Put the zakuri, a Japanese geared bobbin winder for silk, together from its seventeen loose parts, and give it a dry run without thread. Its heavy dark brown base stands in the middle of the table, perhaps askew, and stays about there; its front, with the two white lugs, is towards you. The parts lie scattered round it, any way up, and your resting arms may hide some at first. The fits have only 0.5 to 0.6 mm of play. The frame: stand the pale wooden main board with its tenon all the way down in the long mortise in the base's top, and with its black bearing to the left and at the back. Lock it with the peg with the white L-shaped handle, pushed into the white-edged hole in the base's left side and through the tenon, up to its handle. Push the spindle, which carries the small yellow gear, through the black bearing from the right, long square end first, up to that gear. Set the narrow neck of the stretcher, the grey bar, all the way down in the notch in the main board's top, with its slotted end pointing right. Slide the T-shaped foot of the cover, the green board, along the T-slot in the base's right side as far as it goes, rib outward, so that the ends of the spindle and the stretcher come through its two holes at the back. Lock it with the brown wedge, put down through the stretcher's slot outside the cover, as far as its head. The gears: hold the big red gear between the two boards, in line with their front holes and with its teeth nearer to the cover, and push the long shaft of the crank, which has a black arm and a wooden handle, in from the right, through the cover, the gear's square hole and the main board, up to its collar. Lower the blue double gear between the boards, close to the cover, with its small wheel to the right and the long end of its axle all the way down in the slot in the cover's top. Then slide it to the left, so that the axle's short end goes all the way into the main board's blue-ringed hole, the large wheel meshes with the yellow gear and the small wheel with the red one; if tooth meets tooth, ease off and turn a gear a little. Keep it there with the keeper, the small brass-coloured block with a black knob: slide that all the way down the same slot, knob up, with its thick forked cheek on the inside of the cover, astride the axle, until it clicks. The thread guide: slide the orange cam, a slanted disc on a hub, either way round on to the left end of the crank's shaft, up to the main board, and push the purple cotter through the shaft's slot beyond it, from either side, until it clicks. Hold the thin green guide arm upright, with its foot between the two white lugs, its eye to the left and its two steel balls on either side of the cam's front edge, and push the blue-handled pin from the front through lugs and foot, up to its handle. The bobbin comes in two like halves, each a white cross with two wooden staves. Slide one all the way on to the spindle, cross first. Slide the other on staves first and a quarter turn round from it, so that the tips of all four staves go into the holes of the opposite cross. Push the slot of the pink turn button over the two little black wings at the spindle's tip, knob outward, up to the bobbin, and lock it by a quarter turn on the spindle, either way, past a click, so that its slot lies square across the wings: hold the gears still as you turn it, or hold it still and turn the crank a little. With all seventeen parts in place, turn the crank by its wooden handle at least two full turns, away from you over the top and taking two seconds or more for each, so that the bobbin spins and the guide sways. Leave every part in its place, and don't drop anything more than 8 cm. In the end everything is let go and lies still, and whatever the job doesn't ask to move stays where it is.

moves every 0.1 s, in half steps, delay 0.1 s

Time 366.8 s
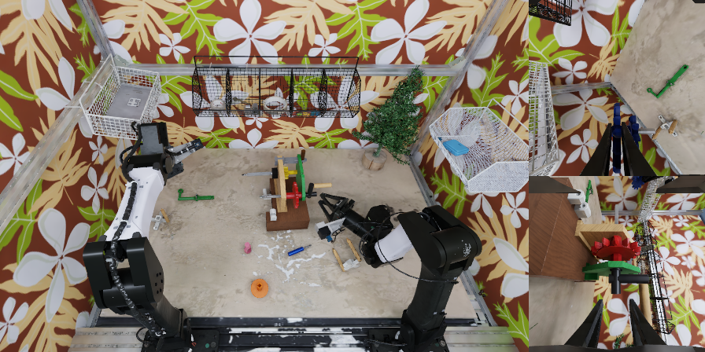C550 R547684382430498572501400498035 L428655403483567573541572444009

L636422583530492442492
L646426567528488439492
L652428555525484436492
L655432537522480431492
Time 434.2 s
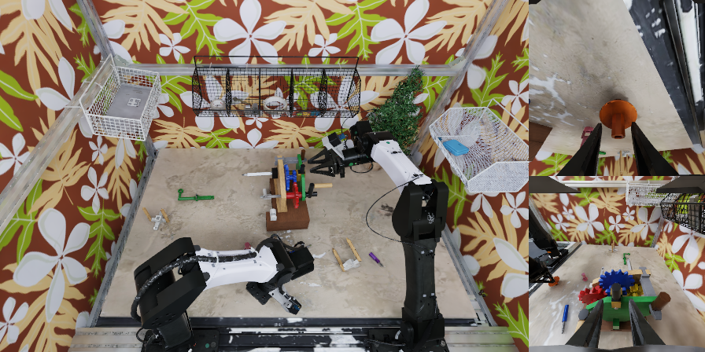C550 R537663397404527495494498600034 L496710319478596516436498423035

L498506501
hold
hold
L500500500500498500465
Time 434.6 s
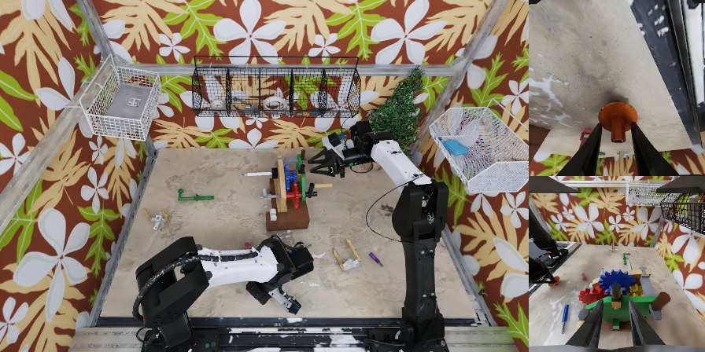C550 R537663397404527495494498600034 L496711319478596515437498423035

L499500498500500500465
L499500498500500500486
L497500500500500500486
L499500498500500500486
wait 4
R511486491500500500466 L496480498498500501490
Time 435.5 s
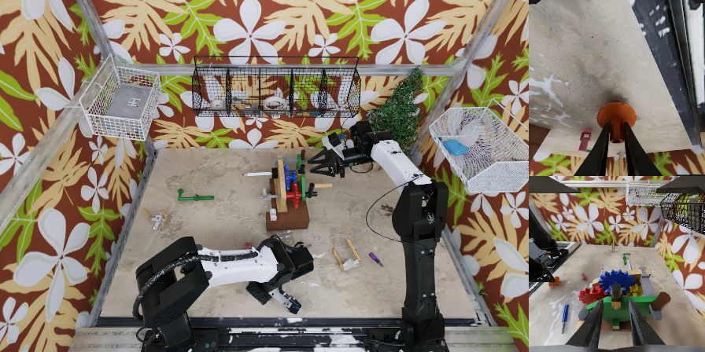C550 R537663397404527495494498600034 L496711319478596515437498422016

R523472484499502498466 L492462496498500504490
R561470464497506497485 L491430495491500505490
R593468443501508494500 L496400495486500501490
R614482416498512494500 L499380518465492485490
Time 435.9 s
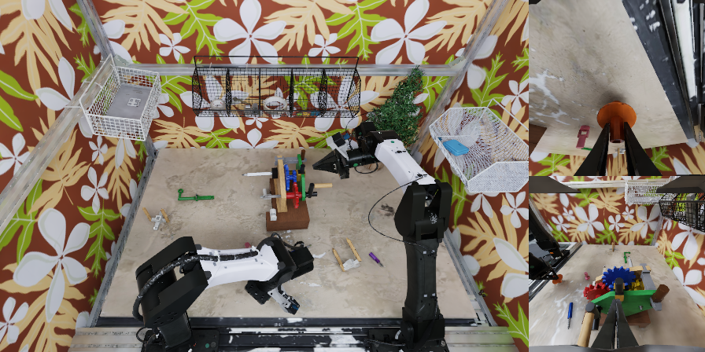C550 R542662395404528496496501600000 L495707319475596513438495422016

R615504397495512494500 L489378532443484471490
R596534387491510492500 L479402550430478454490
R576552387491508492500 L480424552425478439490
R560582415495512491500 L489448560430480420490
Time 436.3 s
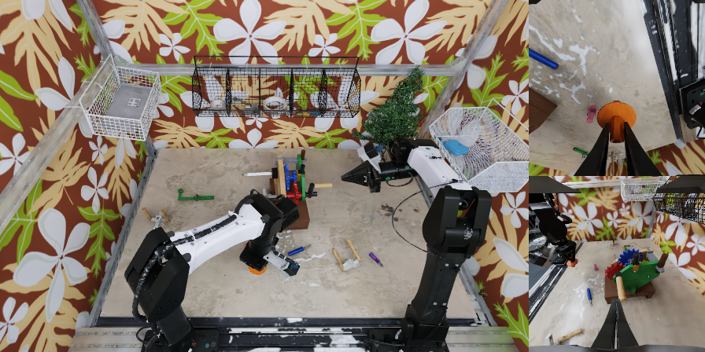C550 R561662381405530505507505600000 L493691331492599491451488414016

R551602446501518492500 L501456574442478403490
R532604521512520493500 L502454598463472391490
R518598583522520495500 L503446618482466381490
R483574613526516497500 L496448632498462383490
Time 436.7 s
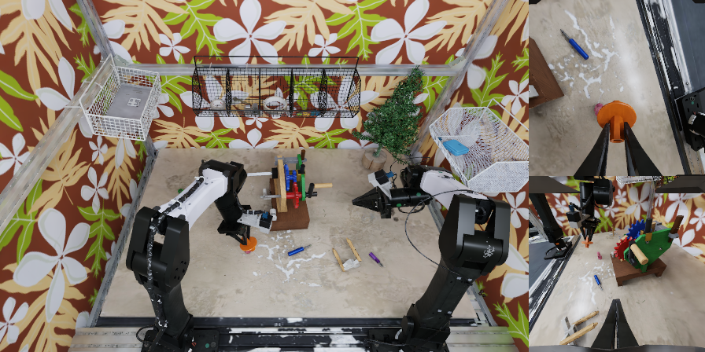C550 R569676372407534513516507598000 L486688346536588468466481408016

R455566610520512502500 L489450642510456384490
R422548576509508505500 L481458652521452386490
R406526552508506507500 L471464659528446388490
R416512529503506507500 L493470629527456412490
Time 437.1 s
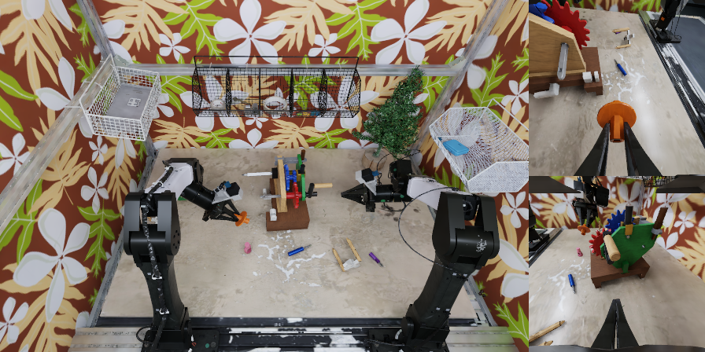C550 R562685385408533520521497598000 L479688367580557484488490401016

R428496519504506505500 L515474596521470434490
R444486514505506503500 L540470553516486456490
R451482509505504503500 L553466534512496470490
R467484506505504503500 L549468520509500480490
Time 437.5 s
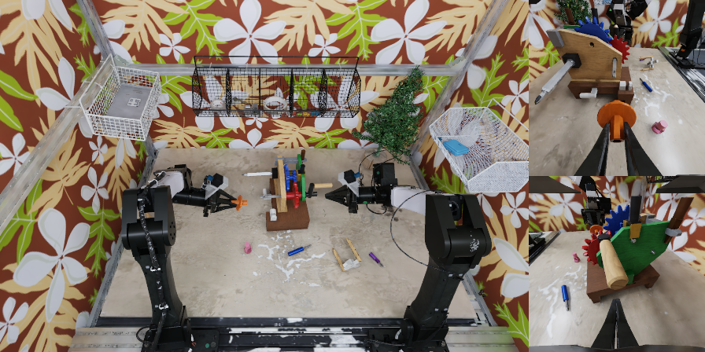C550 R551688386407531520521500598000 L479689380594534503505497400016

R479490506 L540462514510500484490
R491492505 L524456514513500487490
R495492504 L514452512514500489490
R494494499 L512450511514502489490
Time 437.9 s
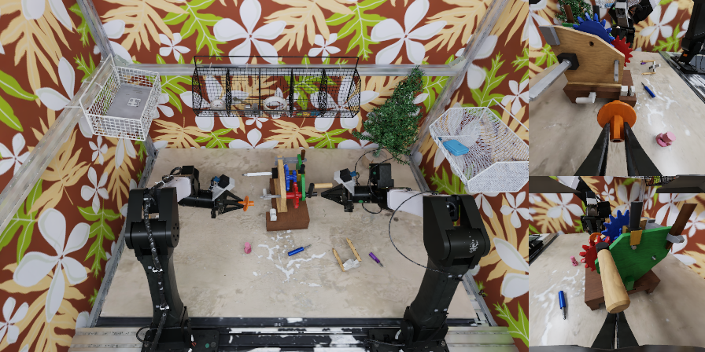C550 R549687387407530522523499597000 L483691381595532504506495400016

R494494499 L511454507512504490490
R494494499 L511456504511504488490
R494494499 L511456504511504488490
R496498498 L510458502511504491490
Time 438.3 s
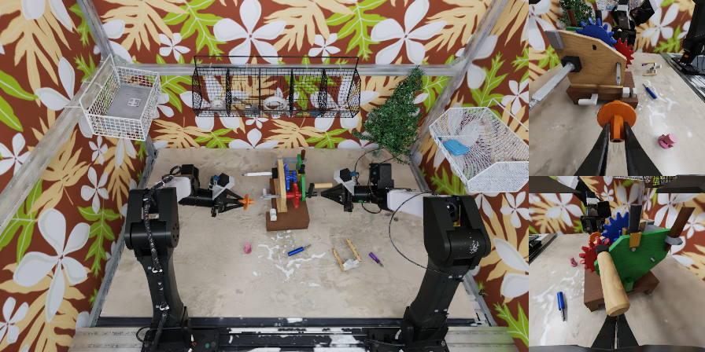C550 R548686387407530523523498597000 L484690381595530505506496400016

L508466504511504494490
L504478505507502497490
L501494502
L499504498
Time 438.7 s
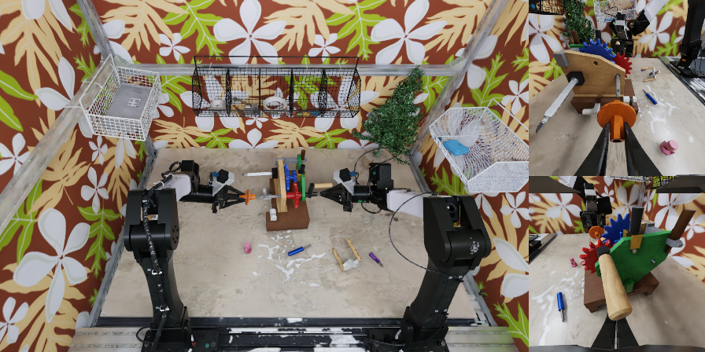C550 R548686387407530523523498597000 L485685382596526505505501400016

L499506498
L499506498
L499506498
L499506498
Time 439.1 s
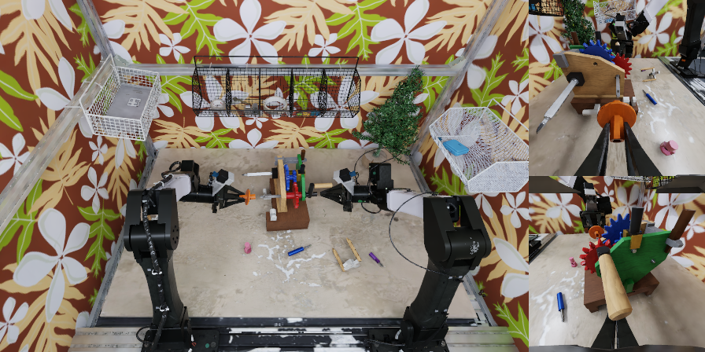C550 R548686387407530523523498597000 L485685382596526505504501400016

L499506498
L499506498
L500506500
L500506500
L500506500
L500506500
L500506500
L500506500
L500506500
L500504500
L498504501
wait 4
R496500501 L503502500503500500490
R492500499 L508502501507500502490
R487498497 L512504498
R486498498 L514500499
R487494500 L511490501
R488492502503500500500 L505484503
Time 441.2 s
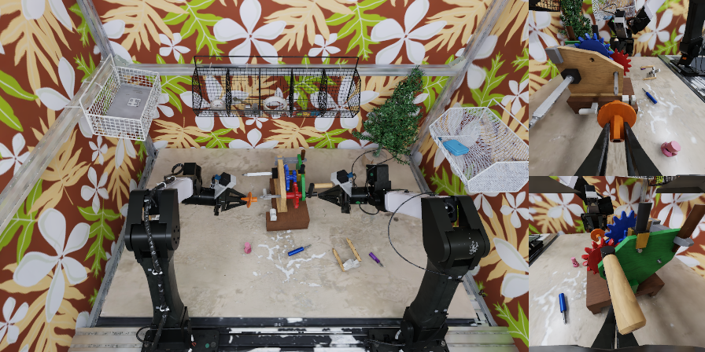C550 R546687385407530521522499598000 L486687381596527504504501400016

R494490505 L503482503
R497488505 L501482502
R498488507 L502484499
R498488507 L502484499
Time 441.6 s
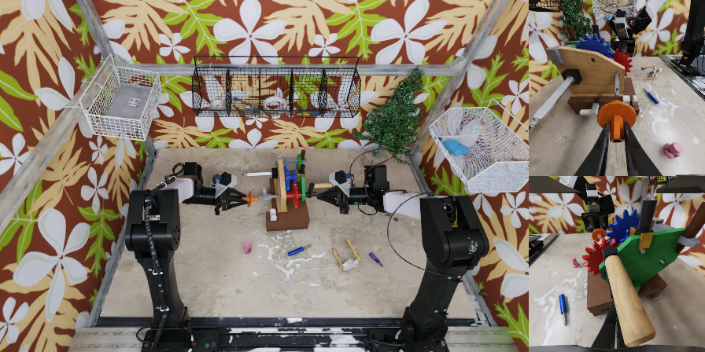C550 R545687385407531521522499598000 L487687382596527505504502400016

R498488507 L502486499
R498488507 L502492499
R498488507
R499488506
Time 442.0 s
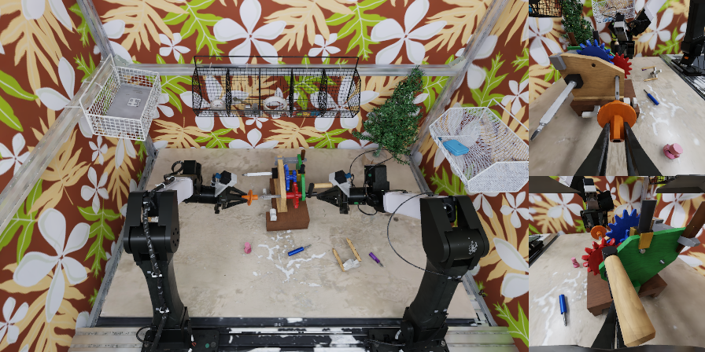C550 R545687385407531521522500598000 L487685382596527506504504400016

R499488506
R499490506
R499490506
R500490503
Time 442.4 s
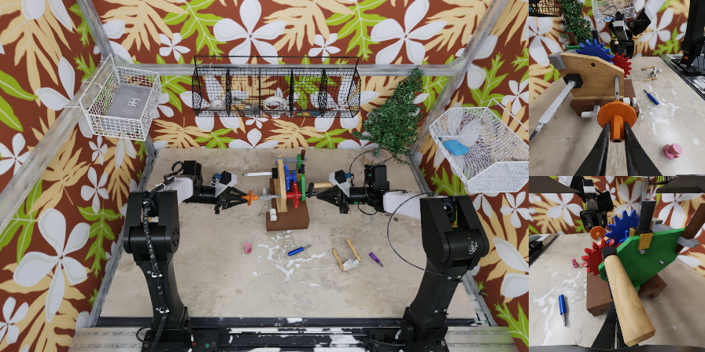C550 R545687385407531521522499597000 L487685382596527505504504400016

R500490503
R500492503
R500496503
R499504498
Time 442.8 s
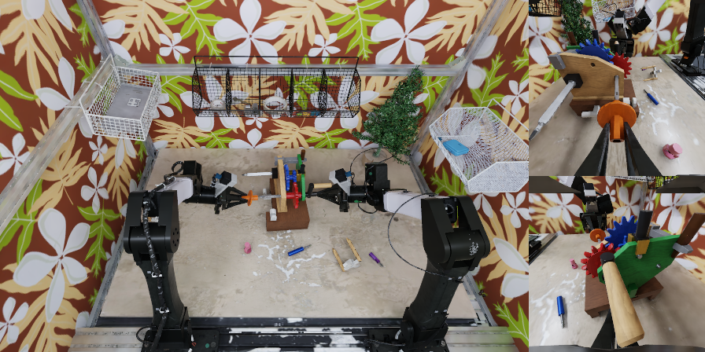C550 R544685386407530522522497597000 L487685382596527505504504400016

R499510496
R501510494
R501508494
R501508494
R501508494
R499508496
R499508496
R499508496
R499508496
R500508497 L503500500
R500508497 L506500501
R500508497 L508498501
R500508497 L510498502
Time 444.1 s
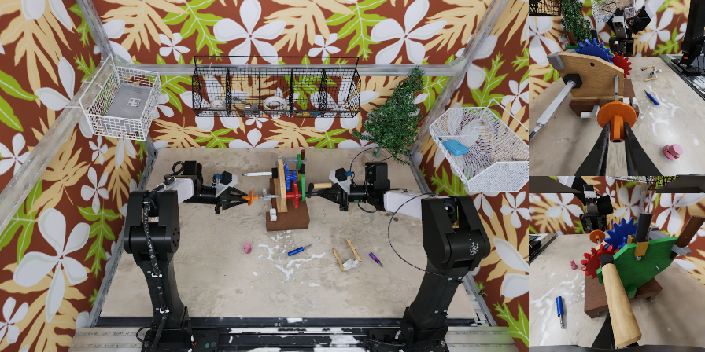C550 R544685386407530522522497597000 L487685381596527505504504400016

R500506497 L508496504
R500506497 L508494504
R500506497 L507494502
R500504497 L507494502
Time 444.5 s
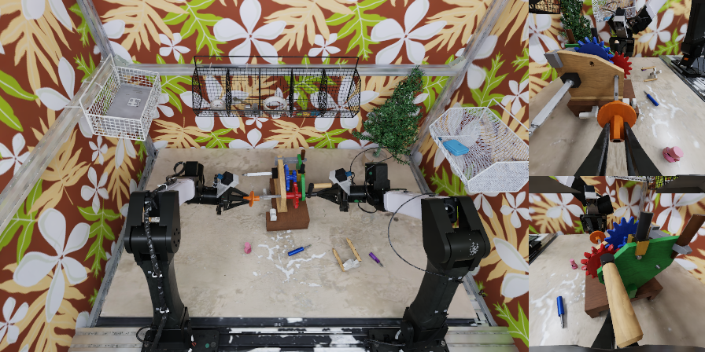C550 R544685386407530522522497597000 L488686382596527505505502400016

L507492502
L506492501
L506492501
L506492501
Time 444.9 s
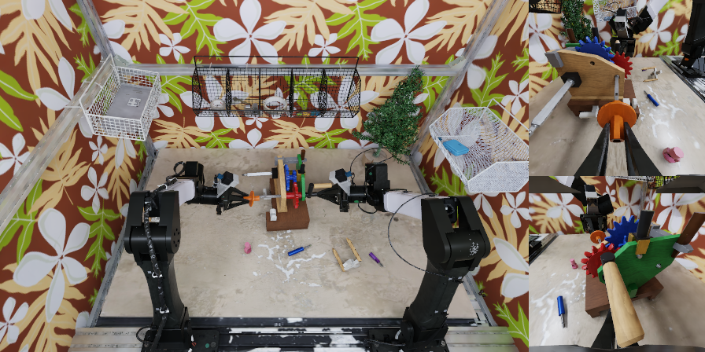C550 R545685386407530522522497597000 L488686382596527506505502400016

L506492501
L506492501
L506494501
L500500500500500500490
hold
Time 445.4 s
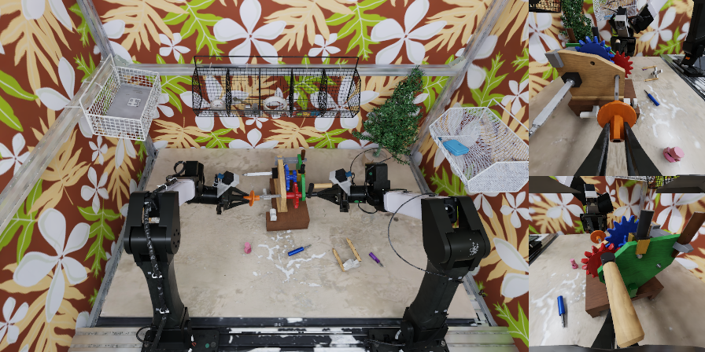C550 R545685386407530522522498597000 L488686382596528506505502400016

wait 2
L503498500
L504496499499502498490
L507494499497504497490
L512492498497506497490
L517490502500506497490
L521490504500506497490
L521492504501506494490
L527492504501506494490
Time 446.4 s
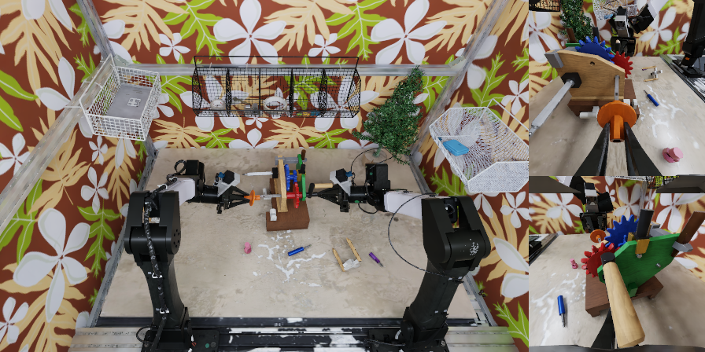C550 R545686386407530522523498597000 L489685382596528505505502400016

R496500501 L531492503501506494490
R496500501 L534492504502506496490
R494500499 L500500500500500500490
R493500501 L500500500
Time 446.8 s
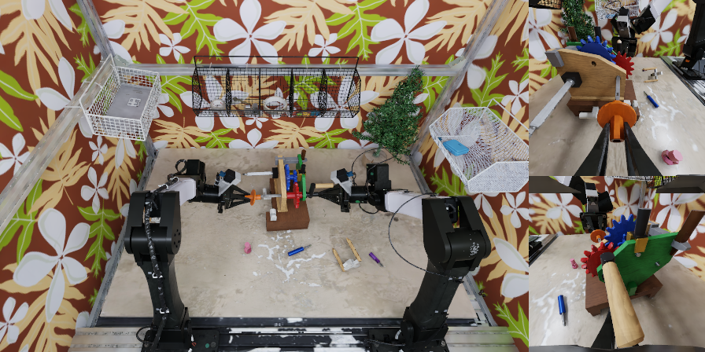C550 R546686386407530523523498597000 L489685382596528506506499400016

R492500499
R492500499
R492500499 L502500496
R492500499 L502500493507504499490
R492500499 L501502494513504500490
R493500501 L499504496516506500490
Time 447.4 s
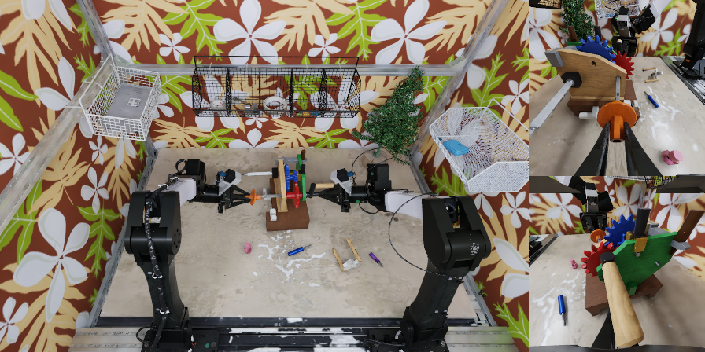C550 R546686386407530523523498597000 L489686382596529506506500400016

R493500501 L499500498516506500490
R492500499 L497496503514508499490
R493500498 L497490503507506497490
R493500498 L497488503501506494490
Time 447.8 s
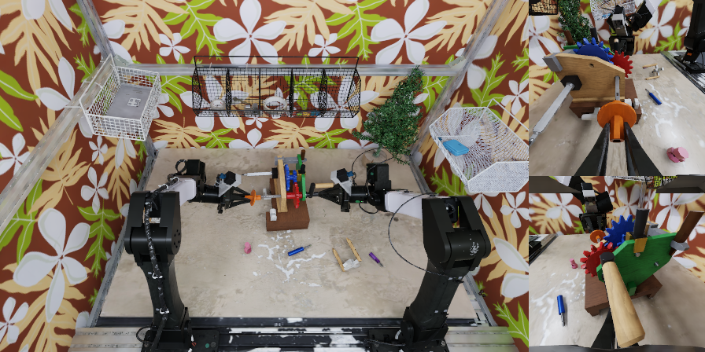C550 R546686386407530523523498597000 L489685382595530506504508400016

R494500499 L499490498491504492490
L499492496484504490490
R503498503 L498496494478502489490
R503498503 L501498494476502489490
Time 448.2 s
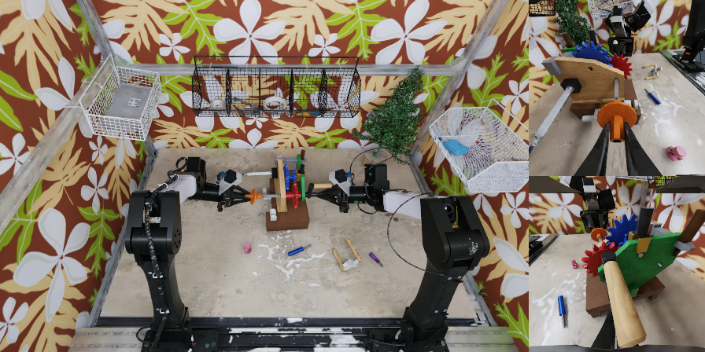C550 R544686385407530522522498598000 L489684382595531504502507400016

R503498503 L502504496476502489490
L502508496474500490490
L503510497477500490490
L500512500479500494490
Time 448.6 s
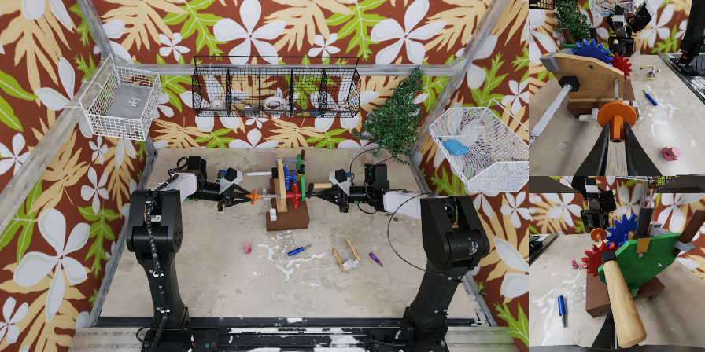C550 R544686385407530522522498598000 L490684382595531502502501400016

L500510503485500491490
L498506507491500492490
L497502505498500491490
L498498504504500489490
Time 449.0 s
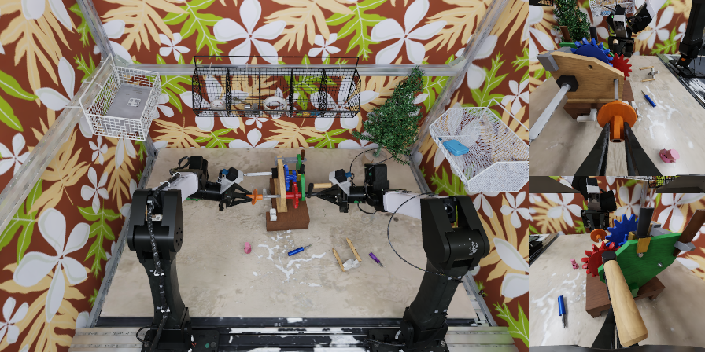C550 R544686385407530522522498598000 L491684382595531501502499400016

L500500503505500491490
L499502498502500490490
L494500499499500493490
L494498499498498494490
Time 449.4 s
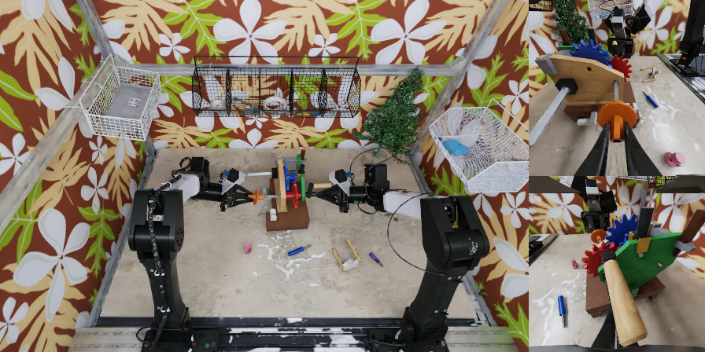C550 R544686385407530522522498598000 L492685382596529502501502400016

L494498499496498495490
L496498498496498495490
L500500500500500500490
L500500500
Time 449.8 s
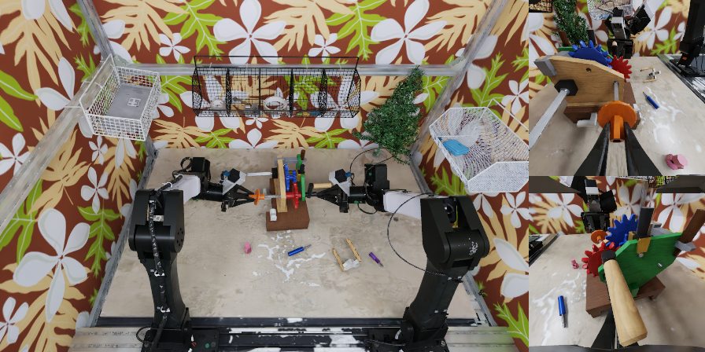C550 R544686385407530522522498598000 L493685382596529502501503400016

hold
hold
hold
L494500499
L496500501
L496500501
L496500501
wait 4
L501498502499498498490
L506498501497496497490
L508498501498496494490
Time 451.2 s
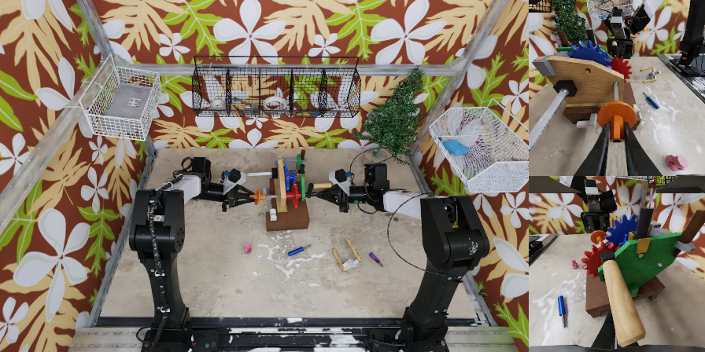C550 R544686386407530522522498598000 L493685382596529502501502400016

L510500500498494494490
L517498502498496494490
L521498501
L522498502
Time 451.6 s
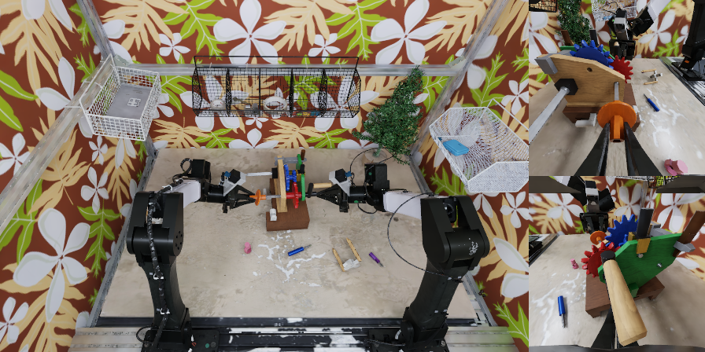C550 R544686386407530522522498598000 L494685382596527504504500400016

L522498502
L521498501
L520498502
L520498502
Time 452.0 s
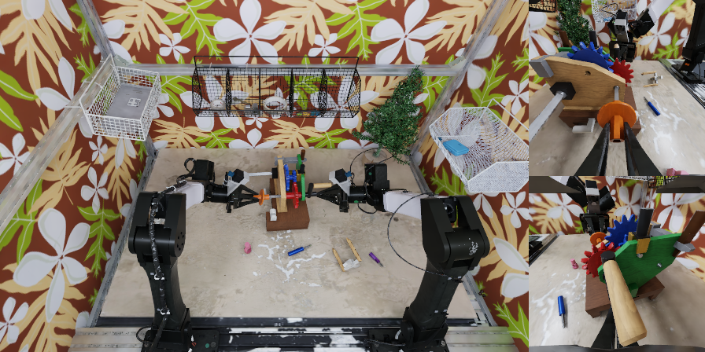C550 R544686386407530522522498597000 L497685382596526504504499400016

L522498502
L520498502
L522498502
L524498501
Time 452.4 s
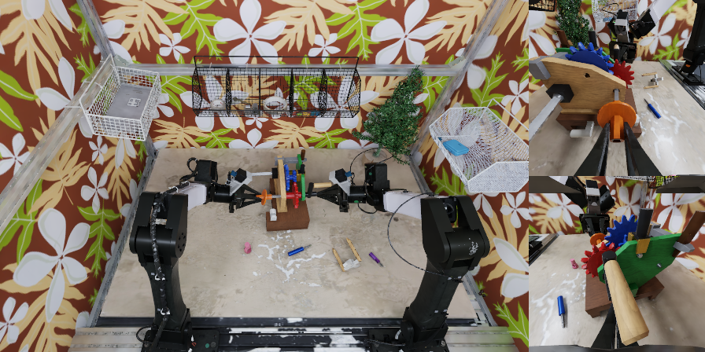C550 R544686386407530522522498597000 L499685382597526504504498400016

L522498502
L524498501
L525498503
L522498502506502501490
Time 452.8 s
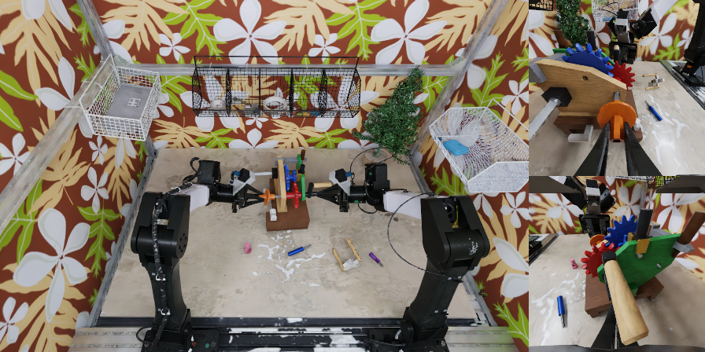C550 R545686386407530522522498597000 L501685382596526504504498400016

L524498501506502501490
L524498501
L524498501
L521500501
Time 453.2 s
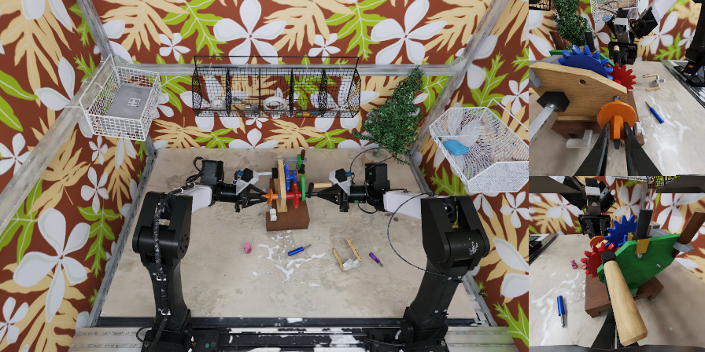C550 R545686386407530522522498597000 L503685383596527504504499400016

L516500500
L513500500
L510500500
L506502501
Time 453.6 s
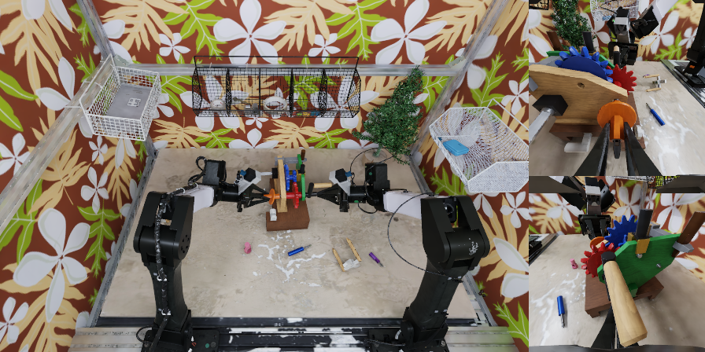C550 R545686386407530522522498597000 L505685383596527504504499400016

L503502500
L503502500
L504502502
L504502502
L503502500
L503502500
L503502500
hold
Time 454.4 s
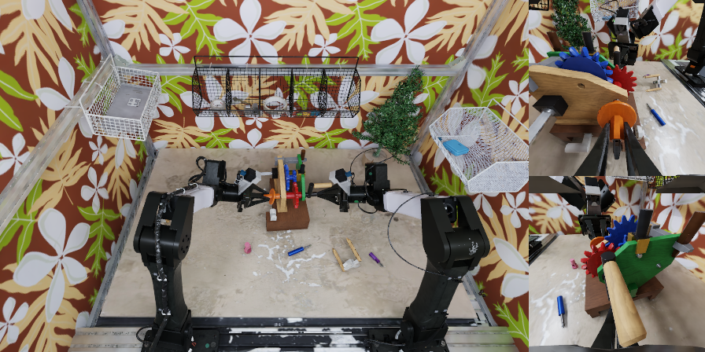C550 R545686386407530522522498597000 L505685383596527504504499400016

hold
hold
hold
hold
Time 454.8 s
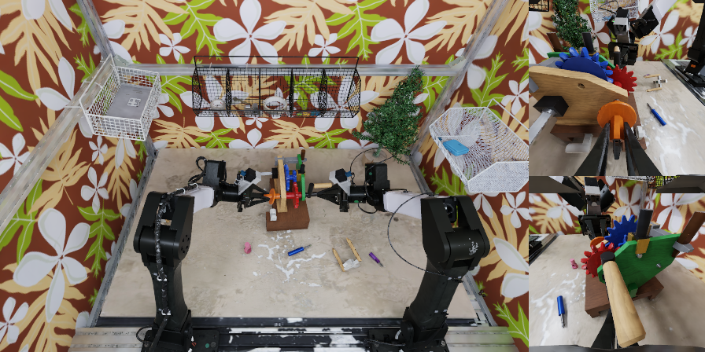C550 R545686386407530522522498597000 L505685383596527504504500400016

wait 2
L504500499
L506500498
L506500498
L504500499
L504500499
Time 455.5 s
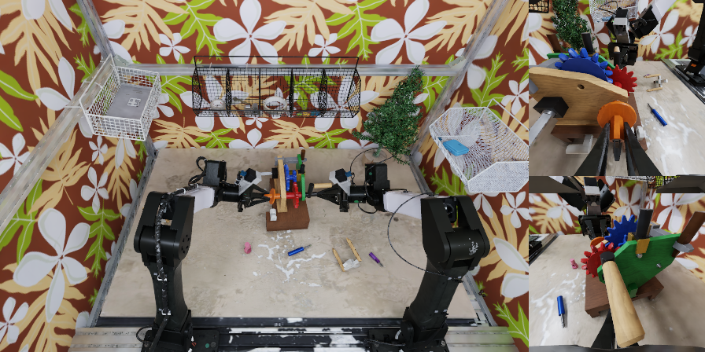C550 R545686386407530522522498597000 L505685383596526504504501400016

L506500498
L506500498
L504500499
hold
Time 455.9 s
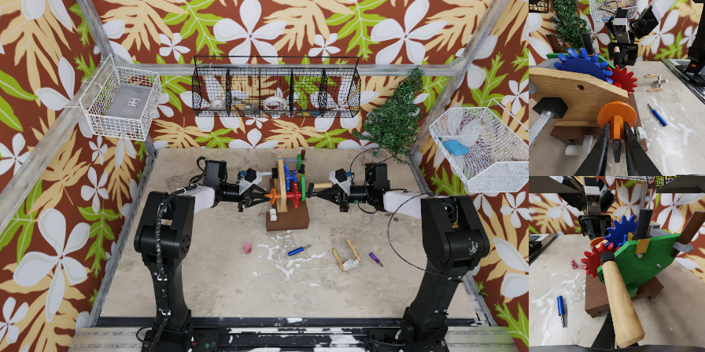C550 R545686386407530522522498597000 L506685383596526504504501400016

hold
hold
hold
L500500500
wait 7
L500500500500500500522
L500500500500500500522
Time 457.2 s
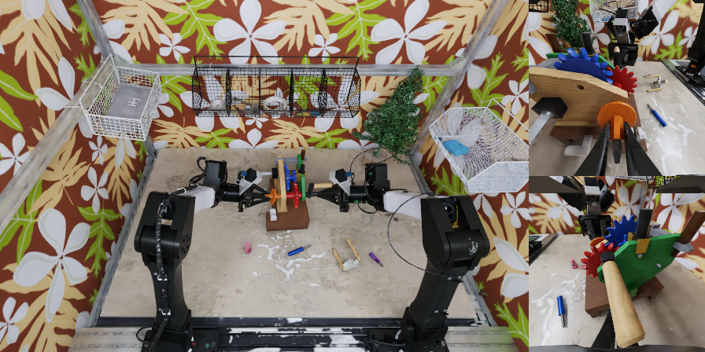C550 R545686386407530522522498597000 L506685383596526504504501400017

L500500500500500500518
L491504508
L489504509
L489504509
L492504506
L495504504
L495504504
L495504504
L495504504
L495504504
L497504503
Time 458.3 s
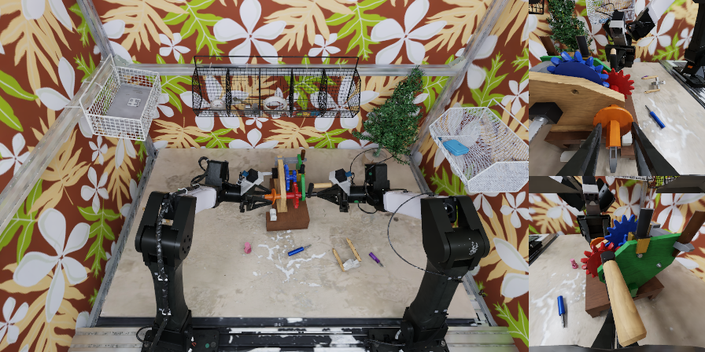C550 R545686386407530522522498597000 L507684382597525502502501400036

L500502503
L500502503
hold
hold
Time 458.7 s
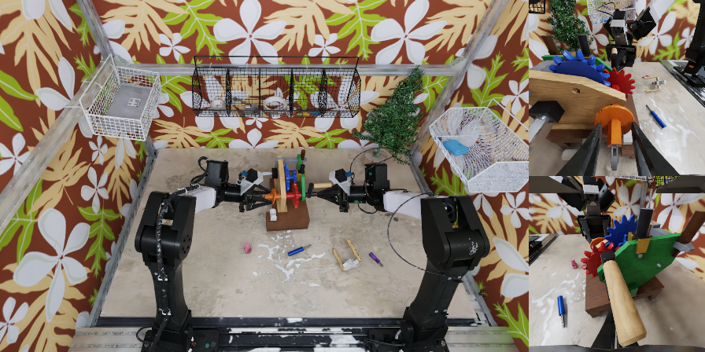C550 R545686386407530522522498597000 L507684382597526503503501400036

hold
R522500498 L483498495
R542502497 L468496489497502500500
R572514501493502495500 L450488489
